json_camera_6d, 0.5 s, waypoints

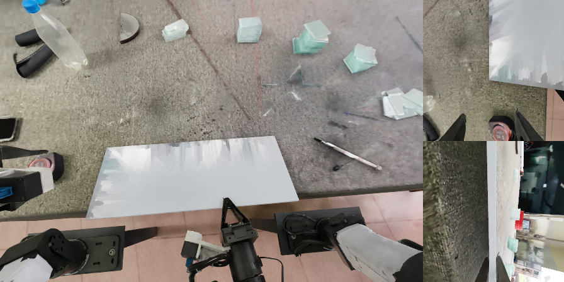R 37 145 457, -22 -75 62, 1 -64 -77, 6. L -289 46 340, 35 -11 93, 6 99 9, 48. Camera 541, 3 -36 -93
{"right": {"position": [0.037, 0.145, 0.457], "rotation": [-0.975, 0.168, -0.146, 0.006, -0.635, -0.772], "gripper": 0.006}, "left": {"position": [-0.289, 0.046, 0.340], "rotation": [0.934, -0.020, -0.356, 0.057, 0.994, 0.092], "gripper": 0.048}}

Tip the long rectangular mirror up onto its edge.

{"right": {"position": [0.043, 0.085, 0.405], "rotation": [-0.974, 0.145, -0.175, -0.038, -0.862, -0.505], "gripper": 0.000}, "left": {"position": [-0.285, 0.043, 0.330], "rotation": [0.929, -0.014, -0.371, 0.062, 0.991, 0.119], "gripper": 0.048}}
